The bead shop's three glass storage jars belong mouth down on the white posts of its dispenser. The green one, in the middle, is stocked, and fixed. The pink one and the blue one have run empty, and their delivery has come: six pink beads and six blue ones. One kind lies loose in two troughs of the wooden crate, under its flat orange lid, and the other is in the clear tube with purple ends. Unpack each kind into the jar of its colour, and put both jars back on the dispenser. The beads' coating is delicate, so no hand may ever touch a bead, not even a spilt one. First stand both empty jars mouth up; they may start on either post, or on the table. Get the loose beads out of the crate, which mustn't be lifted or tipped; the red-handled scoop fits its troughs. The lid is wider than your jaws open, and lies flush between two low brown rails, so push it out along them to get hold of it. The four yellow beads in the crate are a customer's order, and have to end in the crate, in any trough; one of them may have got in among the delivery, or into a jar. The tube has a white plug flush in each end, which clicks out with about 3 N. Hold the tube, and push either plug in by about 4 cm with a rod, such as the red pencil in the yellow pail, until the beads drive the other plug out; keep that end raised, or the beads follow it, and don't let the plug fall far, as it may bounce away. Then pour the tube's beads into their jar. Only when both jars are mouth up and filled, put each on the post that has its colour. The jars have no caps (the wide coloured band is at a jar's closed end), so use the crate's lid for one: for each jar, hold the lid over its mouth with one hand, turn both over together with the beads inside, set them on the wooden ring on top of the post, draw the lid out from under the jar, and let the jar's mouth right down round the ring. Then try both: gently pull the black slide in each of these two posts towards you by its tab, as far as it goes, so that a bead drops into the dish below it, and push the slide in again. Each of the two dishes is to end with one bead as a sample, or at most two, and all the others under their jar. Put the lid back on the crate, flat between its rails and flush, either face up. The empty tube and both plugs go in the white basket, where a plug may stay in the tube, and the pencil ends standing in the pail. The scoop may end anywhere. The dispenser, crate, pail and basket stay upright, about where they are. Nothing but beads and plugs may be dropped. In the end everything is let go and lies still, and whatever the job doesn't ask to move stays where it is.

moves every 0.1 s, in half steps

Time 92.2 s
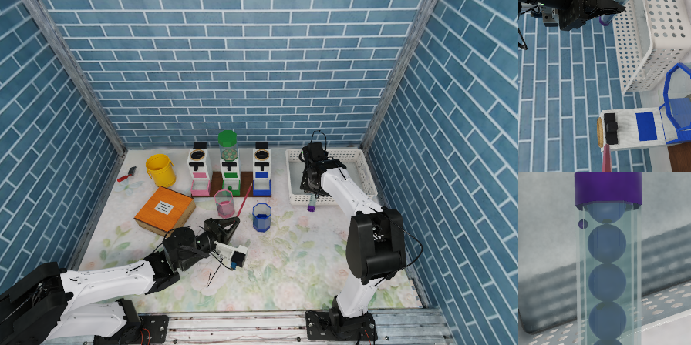C551 R553690383516589543596497471025 L486672342570515570493599486007

R457472463507480505490 L431544495474486522494
R456470465507480505490 L434544499475486520494
R455472462507480505490 L431544506473484519494
R449474451506478507490 L418526510474478515494
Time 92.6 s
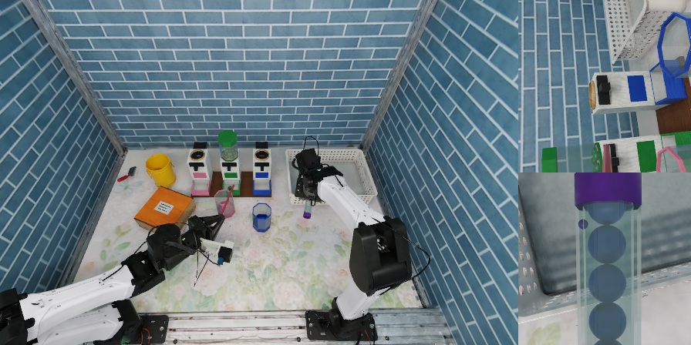C551 R548689378513589544597496478025 L476670343564520574492598480007

R458474461506482507490 L439516506479484513494
R458472461506482507490 L445508514480482511494
R455476458504480506490 L442508526478480511494
R446480446504478506490 L430502534479474509494
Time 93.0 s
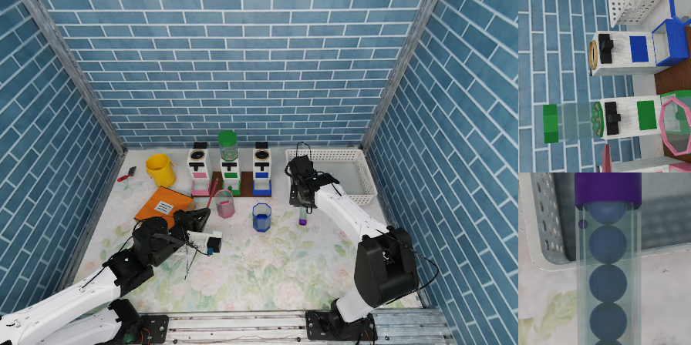C551 R541689371508589546599497488025 L464665347553525581494597474007

R459478457504482506490 L450506521483482506494
R462478456502482505490 L453510526480482507494
R459480453502482505490 L448514537477478508494
R451484441500480504490 L439508549478472506494
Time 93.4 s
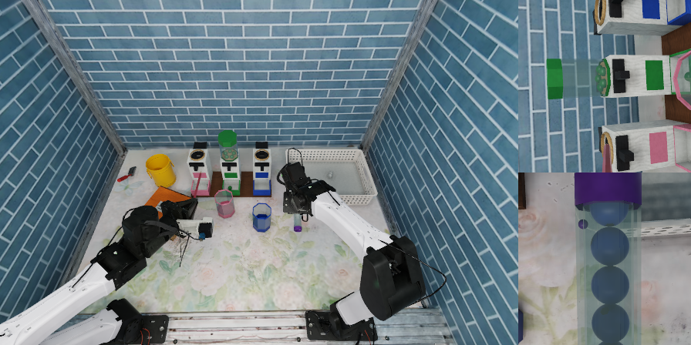C551 R534688364504588547600498497025 L455660352542528586498595470007

R448484436500480504490 L441510554476472505494
R452482437500482504490 L442518558474472507494
R456484439501482503490 L441520560472472506494
R458484440501482503490 L441518560472474504494
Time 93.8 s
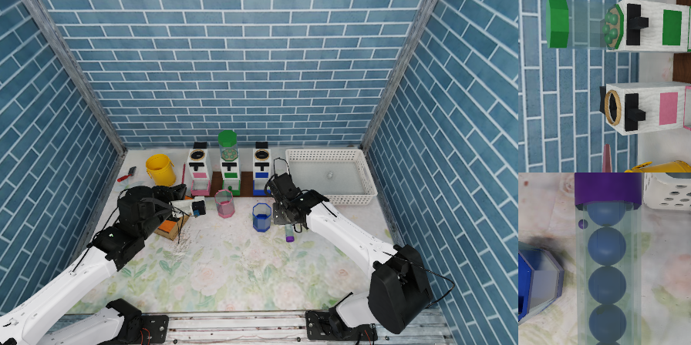C551 R526687356498588547600499508025 L446657361530533590503594465007

R460484440503482503490 L441518560471474503494
R459482442503484503490 L440518562471474501494
R475484460503490503490 L462526541475482503494
R475486466503490503490 L461530538473484502494
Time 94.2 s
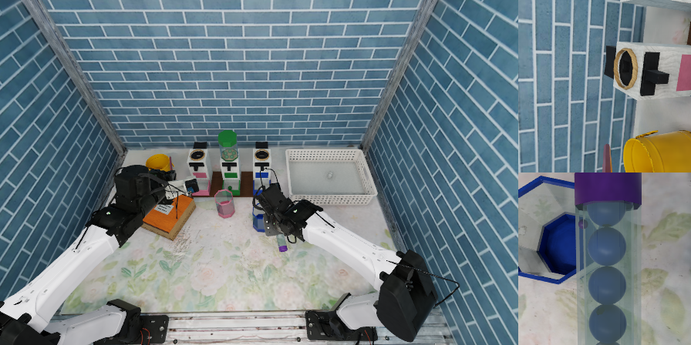C551 R517687348491588547598500519025 L436654372516540590510590458007

R475490466503490503490 L455530542471482501494
R465490460505486504490 L442524558470478499494
R471498465505486504490 L442528563467476497494
R483508474503492503490 L445534560461478495494
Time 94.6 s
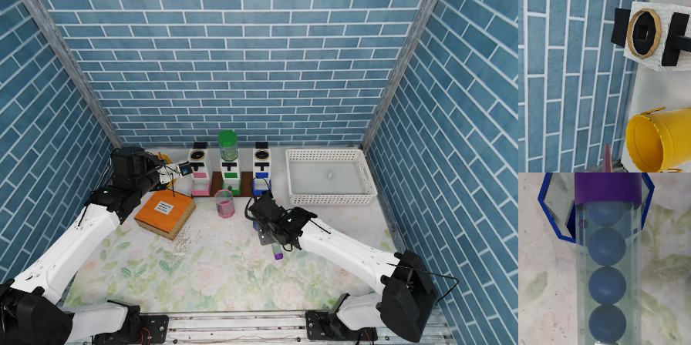C551 R513689342489588546597499526025 L428652380506546589516587454007

R493508486503496503490 L461540542464484494494
R497504492 L471556534456488491494
R500504496503500503490 L480570528450490486494
L485582537442492483494
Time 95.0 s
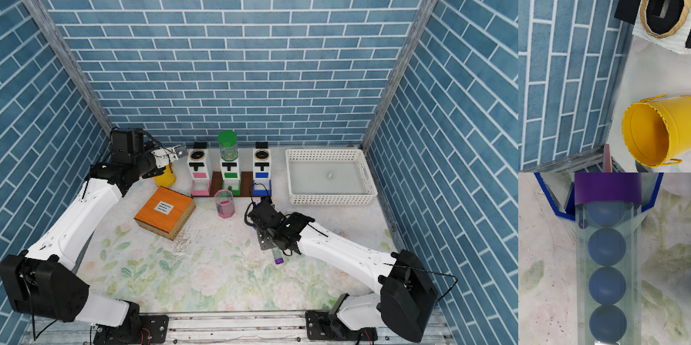C551 R513693340489589544596498527025 L422651391500558582525579444007

R498490499505500504490 L488596534437492481494
R496486500505498504490 L488606534434492482494
R497486501505498504490 L486610535435492480494
R498486499 L489594517448494485494
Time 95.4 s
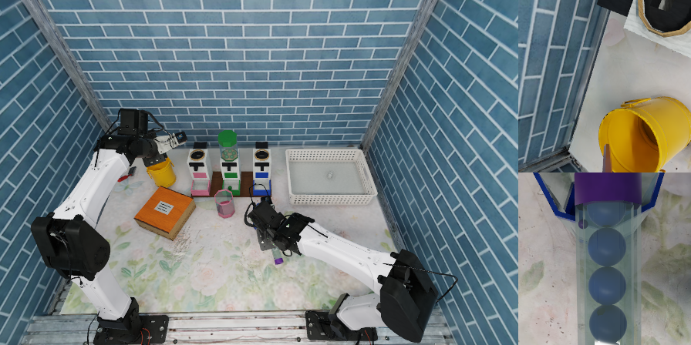C551 R512693340489589545596498527025 L419659402501573568535564431007

R498486499 L486596514453494487494
R498488499 L487592516460496488494
R498490499 L485584531466496488494
R500494500 L482592523467496491494
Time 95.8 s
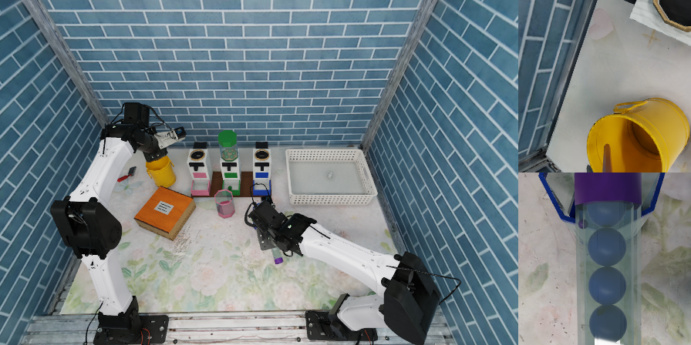C551 R512692340488588546596499527025 L415665409502580560540555427007

L487594510467498491494
L493586501471500492494
L496576498475500492494
L497570497477500493494
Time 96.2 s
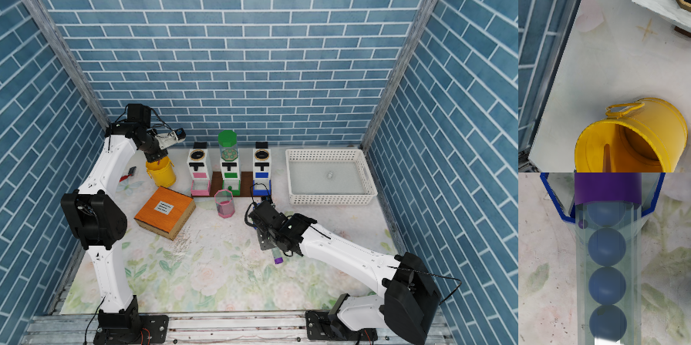C551 R512691340487588546596499527025 L413672412502583555542549424007

L498562495479500494494
L498562495479502494494
L497564492478502495494
L497568492478502495494
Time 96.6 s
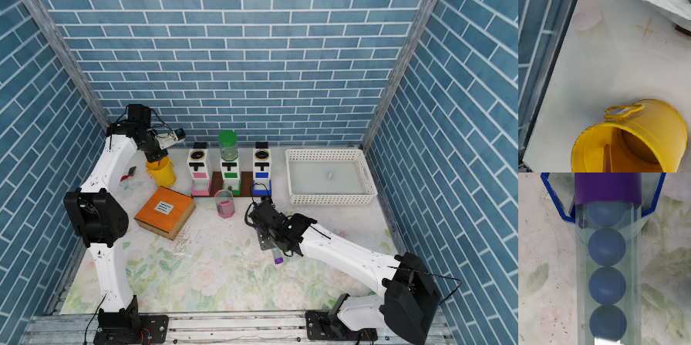C551 R512691340487588546596499527025 L413674413502584554543548424007

L497570492478502495494
L497564490478502495494
L498558488480502496494
L501552487483502495494
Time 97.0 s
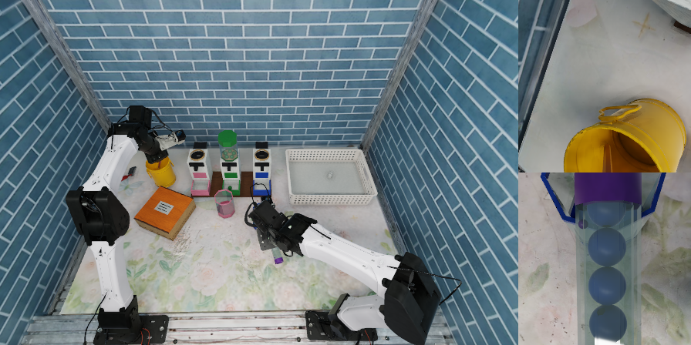C551 R512691340487588546596499527025 L412676413502585552544546423007

L502550486483502495494
L502550486483502495494
L502550486483502495494
L501548487484502498494
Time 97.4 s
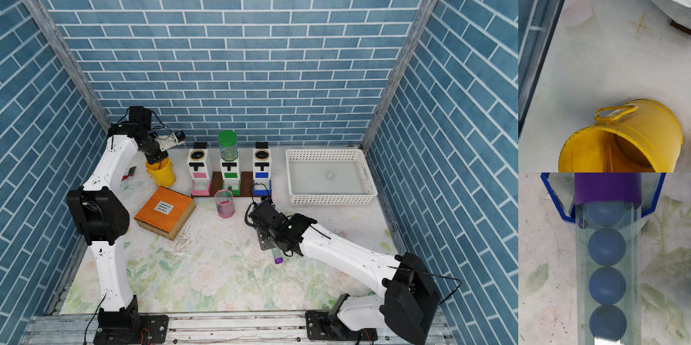C551 R512691340487588546596499527025 L412678413503586551544544422007

L503540488486502498494
L502524490490502498494
L503508493
hold
